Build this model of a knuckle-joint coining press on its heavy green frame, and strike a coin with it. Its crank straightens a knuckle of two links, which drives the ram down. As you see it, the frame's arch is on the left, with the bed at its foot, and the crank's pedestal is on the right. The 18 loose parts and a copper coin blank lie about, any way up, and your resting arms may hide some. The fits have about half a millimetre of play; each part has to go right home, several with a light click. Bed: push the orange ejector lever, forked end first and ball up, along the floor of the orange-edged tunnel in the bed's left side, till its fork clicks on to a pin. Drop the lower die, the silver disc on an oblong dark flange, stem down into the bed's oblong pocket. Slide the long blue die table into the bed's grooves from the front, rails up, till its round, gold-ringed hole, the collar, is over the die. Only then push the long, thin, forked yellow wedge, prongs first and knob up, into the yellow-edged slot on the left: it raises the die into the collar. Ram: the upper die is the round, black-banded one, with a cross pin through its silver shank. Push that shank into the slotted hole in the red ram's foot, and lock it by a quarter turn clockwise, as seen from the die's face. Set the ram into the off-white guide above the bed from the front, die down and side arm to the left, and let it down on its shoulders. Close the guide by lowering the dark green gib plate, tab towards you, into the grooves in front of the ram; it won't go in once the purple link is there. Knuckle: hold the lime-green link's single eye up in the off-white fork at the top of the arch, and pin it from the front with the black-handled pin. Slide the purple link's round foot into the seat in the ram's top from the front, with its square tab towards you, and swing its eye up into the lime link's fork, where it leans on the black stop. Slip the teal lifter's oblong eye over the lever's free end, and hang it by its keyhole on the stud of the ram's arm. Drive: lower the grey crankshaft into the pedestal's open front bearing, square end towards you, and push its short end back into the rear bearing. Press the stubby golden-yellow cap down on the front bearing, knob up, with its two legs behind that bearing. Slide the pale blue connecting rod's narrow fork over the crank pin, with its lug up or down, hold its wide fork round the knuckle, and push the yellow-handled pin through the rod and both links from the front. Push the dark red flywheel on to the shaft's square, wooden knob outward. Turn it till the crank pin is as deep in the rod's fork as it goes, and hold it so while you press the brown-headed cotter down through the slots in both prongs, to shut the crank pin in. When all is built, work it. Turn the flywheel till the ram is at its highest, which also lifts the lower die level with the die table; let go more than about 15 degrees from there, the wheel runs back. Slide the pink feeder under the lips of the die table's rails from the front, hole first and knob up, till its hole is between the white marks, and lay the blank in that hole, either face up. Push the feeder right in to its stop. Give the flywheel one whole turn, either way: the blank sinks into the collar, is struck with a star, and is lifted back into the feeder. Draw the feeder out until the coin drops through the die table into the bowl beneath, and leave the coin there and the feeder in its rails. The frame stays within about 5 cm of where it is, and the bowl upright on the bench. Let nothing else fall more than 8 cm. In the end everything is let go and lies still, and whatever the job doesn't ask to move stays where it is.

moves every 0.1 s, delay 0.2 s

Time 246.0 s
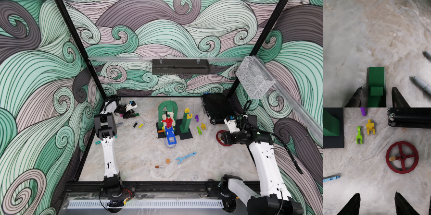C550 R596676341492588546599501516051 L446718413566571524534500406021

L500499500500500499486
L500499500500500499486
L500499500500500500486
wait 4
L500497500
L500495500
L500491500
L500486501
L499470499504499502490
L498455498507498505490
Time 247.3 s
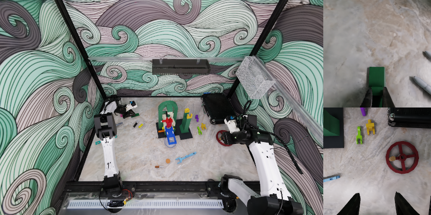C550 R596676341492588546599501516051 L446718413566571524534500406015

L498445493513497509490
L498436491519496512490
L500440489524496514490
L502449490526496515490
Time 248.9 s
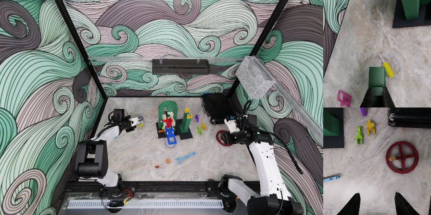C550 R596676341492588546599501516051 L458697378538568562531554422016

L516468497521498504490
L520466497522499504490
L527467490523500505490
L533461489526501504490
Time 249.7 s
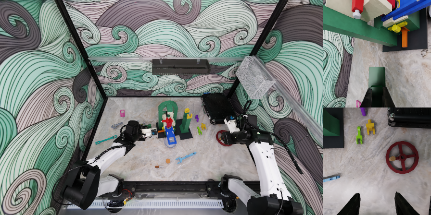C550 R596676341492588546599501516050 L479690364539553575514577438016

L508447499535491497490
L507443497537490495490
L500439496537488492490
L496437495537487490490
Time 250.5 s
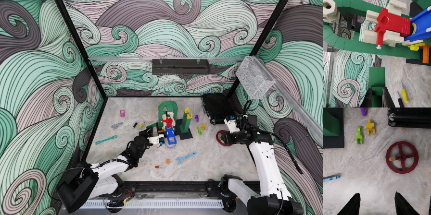C550 R596676341492588546599501516050 L486678358531514594517596480016

L495462495518494491490
L497466495516495492490
L501471496514497494490
L504473496512498495490
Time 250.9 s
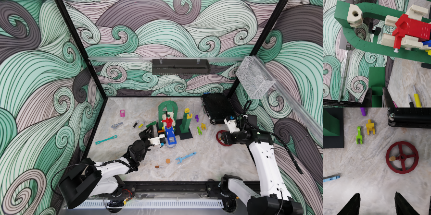C550 R596676341492588546599501516050 L487673357529502596520598492016

L506474497512500495490
L509476498511501496490
L511476500510502496490
L513475500510503496490
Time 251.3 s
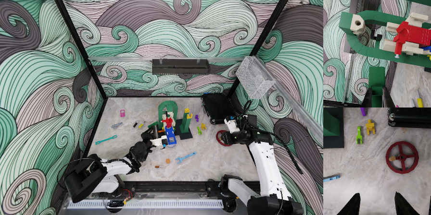C550 R596676341492588546599501516050 L490674356531499595518598495016

L515473500510503496490
L516472501510504496490
L517473501510504496490
L516474502509505496490
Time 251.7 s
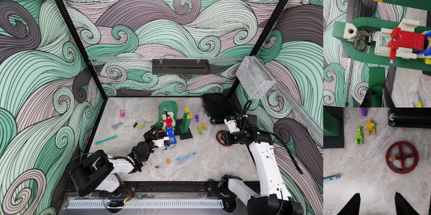C550 R596676341492588546599501516050 L494675356534500594513599496016

L517476502509505496490
L517476502509505496490
L517477502508505497490
L517477502508505497490
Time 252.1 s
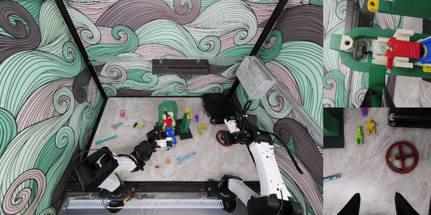C550 R596676341492588546599501516050 L499677358539500592509599496016

L516477503508505496490
L516480504507505497490
L516481503507505497490
L516480504508505497490
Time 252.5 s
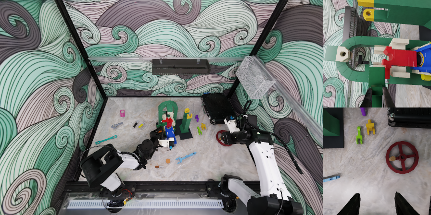C550 R596676341492588546599501516050 L504678359544502590505600495016

L516481505508505497490
L516482505507505497490
L515480506507505497490
L515479506508505497490
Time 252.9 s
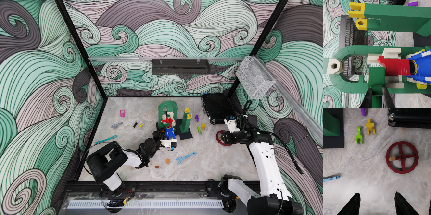C550 R596676341492588546599501516050 L509681360549505587501600494016

L514482507507504497490
L511484508507503497490
L509482508507503496490
L505478507507501495490
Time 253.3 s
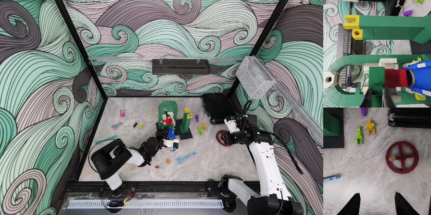C550 R596676341492588546599501516050 L513683360554506584498600494016

L503476508507501495490
L502476510507500494490
L502479512507500495490
L502481511507500495490
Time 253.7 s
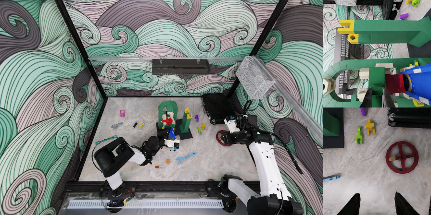C550 R596676341492588546599501516050 L515684362556507583497600494016

L502479508507500495490
L501475506507500494490
L500472505508499494490
L499473505508499494490
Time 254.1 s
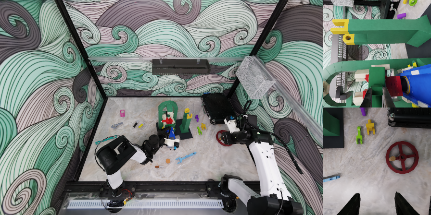C550 R596676341492588546599501516050 L515686363557509582495600493016

L499473505508499494490
L499473505508499493490
L499475505507499494490
L500479503505499495490
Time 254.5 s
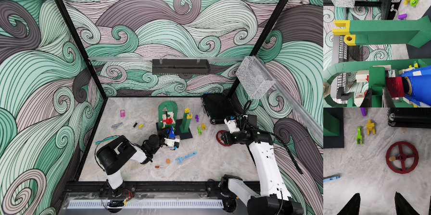C550 R596676341492588546599501516050 L515685364557506582496600495016

L500486501503499497490
L499491500502499498490
L499495499
L499498499
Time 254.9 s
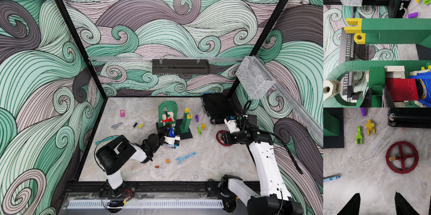C550 R596676341492588546599501516050 L516680365557501582500600499016

hold
hold
L500502500
L500503500
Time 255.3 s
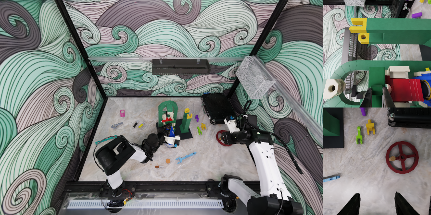C550 R596676341492588546599501516050 L516679365557499582501600500016

L499503500
L499503500
L500503500
L500503500
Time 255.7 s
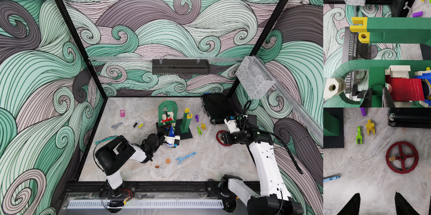C550 R596676341492588546599501516050 L515679365556499583501600501016

L500503500
L499505501500500501490
L499506503501501501490
L499507504502501501490
L498509505503501502490
L499509504
L500507502
L501504500
L501505500
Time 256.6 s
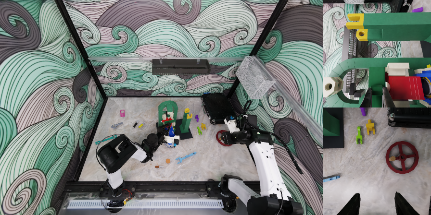C550 R596676341492588546599501516050 L514680366555498583500600503016

L501507500
L501507500
L501507500
L500504500
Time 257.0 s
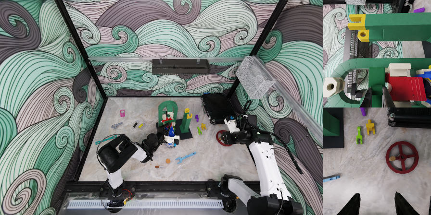C550 R596676341492588546599501516050 L515680366556497583500600504016

hold
hold
hold
L499502500
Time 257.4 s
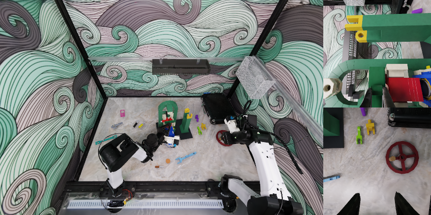C550 R596676341492588546599501516050 L515680366557497582500600504016

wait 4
L500502501
L499502501
L500503501
L500503501
L500503500
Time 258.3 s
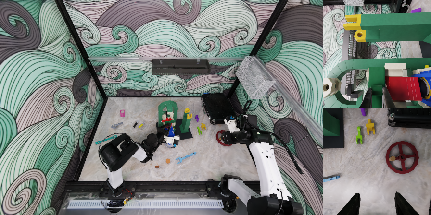C550 R596676341492588546599501516050 L514681366556498583499600503016

L500502500
L500500500
L500501500
hold
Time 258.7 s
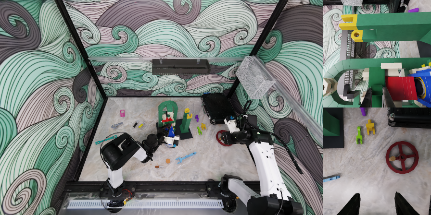C550 R596676341492588546599501516050 L515683367557499582499600503016

hold
hold
hold
L501502499500500500509
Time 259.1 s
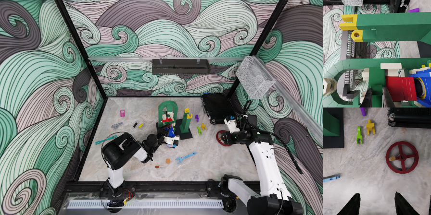C550 R596676341492588546599501516050 L515683367557498582499600503016

L502505498
L502507498499500500500
L502508498
L502507498498500499500
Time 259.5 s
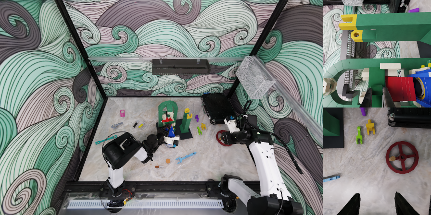C550 R596676341492588546599501516050 L515684367557498582499600503016

L501507498
L501508498
L501509498497500499500
L502511498496500499500
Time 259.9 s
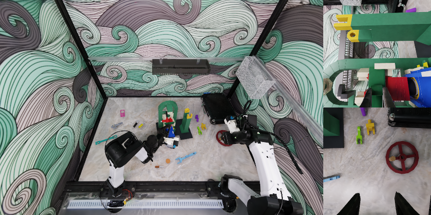C550 R596676341492588546599501516050 L515686367557498582499600503016

L501511498496500499500
L501511498496499500500
L500509498497499500500
L500507498497499500500
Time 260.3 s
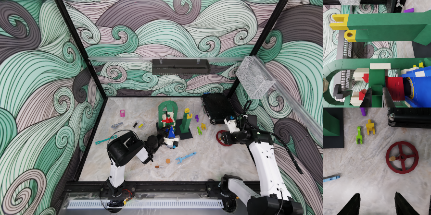C550 R596676341492588546599501516050 L515688367557499582499600502016

L500507498497499500500
L500507498497499500500
L500507498497499500500
L500507498497499500500
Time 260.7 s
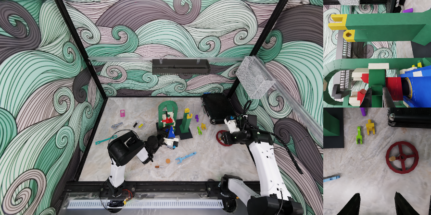C550 R596676341492588546599501516050 L515688367556499583499600502016

L500507498497499500500
L500506498497499500500
L500506499
L500506499
L500506499
L500506499
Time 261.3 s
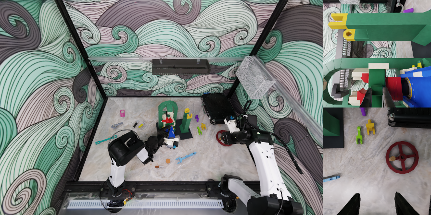C550 R596676341492588546599501516050 L515688367556499583500600501016

L500506499
L500506499
L499508500497500502500
L498510500495500503500
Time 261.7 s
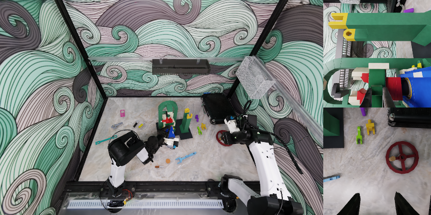C550 R596676341492588546599501516050 L515688367556499583501600501016

L498510500495500503500
L498510500495500503500
L498509500496500503500
L498509500496500503500
L498508500496500503500
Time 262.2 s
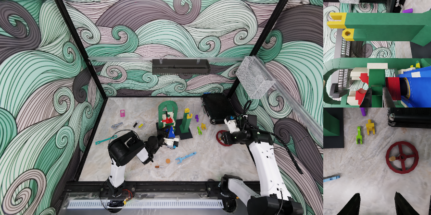C550 R596676341492588546599501516050 L515689367556500583501600500016

L498509500496500503500
L498508500496500503500
L499508500497500503500
L499508500497501503500
L499508500498501502500
L500508499498501502500
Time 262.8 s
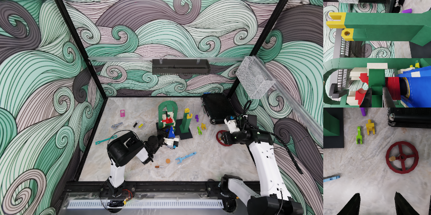C550 R596676341492588546599501516050 L514689367556501583500600499016

L500508499498501502500
L500508499498501502500
L500505499
L500502500500500501500
L500502500
L500502500
L500502500500500500518
L500502500500500500518
L500499500500500500511
L502494502
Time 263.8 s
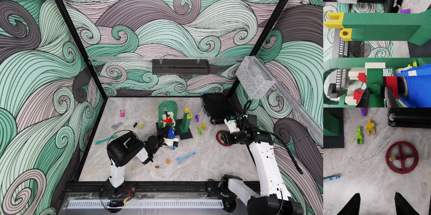C550 R596676341492588546599501516050 L514691366556504583498600497033

L502494502
L502494502
L502494502
L502494502
L502494502
L501494502
L501494501
L501494501
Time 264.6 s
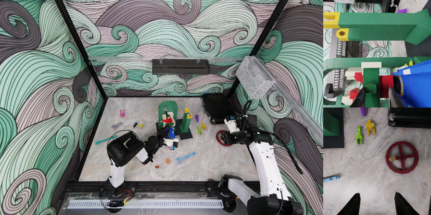C550 R596676341492588546599501516050 L514691366556504583498600496033

L501494501
L500495501
L500495500
L500495500
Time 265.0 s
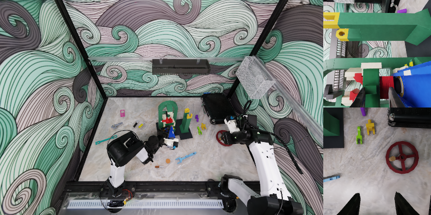C550 R596676341492588546599501516050 L514691366556504583498600496033

L500495500
L500495500
L500495500
L500495500
L500496500
L500497500
hold
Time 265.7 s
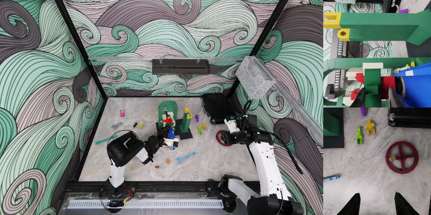C550 R596676341492588546599501516050 L514690366556503583499600497033

hold
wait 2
R498497501496499500500 L500500497
R496494502492498501500 L500500495
R494505510487498500500 L498500493
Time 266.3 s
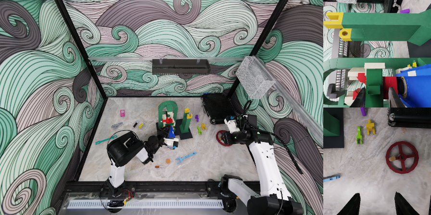C550 R596676341492588546599501516050 L514690366556502583500600498033

R492520515484497500500 L495500491
R490529513483497499500 L494501490
R489529518485500498500 L493499489
R488522525489502497500 L493496488
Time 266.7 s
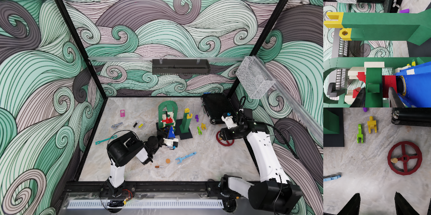C550 R594681347490594532598505519050 L513691366556503583499600497033

R488519531491502497500 L493495487
R487522532491503497500 L493494486
R486526529491503497500 L492494486
R484527526491503497500 L492494486
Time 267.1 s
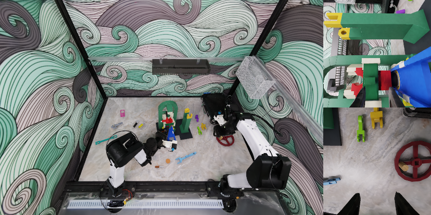C550 R590689355491598518598505519050 L512691363556504583498600497033

R480527524491503497500 L487493485499498497500
R477525524492502496500 L483492483496495495500
R476522522493502496500 L482492483495494493500
R475523520494503496500 L479494486490490491500
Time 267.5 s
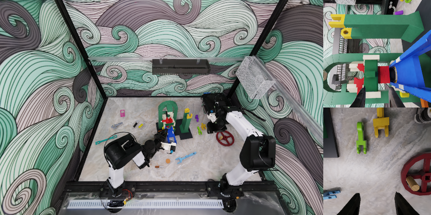C550 R583698363494599508598505518050 L509690359555503583500600496033

R474524518495504496500 L475501490485486490500
R482518511497503497500 L479505494487488493500
R488520506498503497500 L476509496485486493500
R495522503499503498500 L473516497483484493500
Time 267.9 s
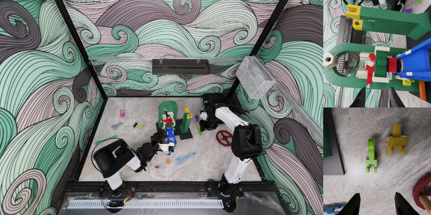C550 R575706370496600503598503518050 L504684355549502587513599491033

R497520501499502498500 L466513497481481491500
R498517496497501498500 L461510498481479489500
R499512494497501498500 L456513500480478490500
R499508493497500498500 L454516501480478491500
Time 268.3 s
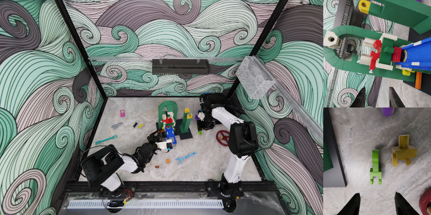C550 R574709372496600505599503515050 L497683355536508593527594481033

R499508492497500498500 L452517503479479492500
R499508491496500497500 L449515506479479492500
R499507492496500498500 L449512506478481492500
R500505495497500498500 L450513504477483491500
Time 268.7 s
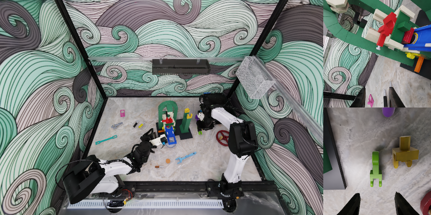C550 R574710372497600505599502515050 L484683356520519596543586474033

R501503496 L453515500475486491500
R501501497 L456517496474488490500
R501501497 L462517492473490489500
R500500498 L465516489473491487500
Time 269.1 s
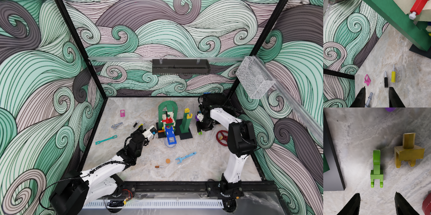C550 R574711371498600504599501515050 L468681360505534594559575470033

L470514486474492486500
L472512483475492484500
L475509481476492483500
L476507479476491483500
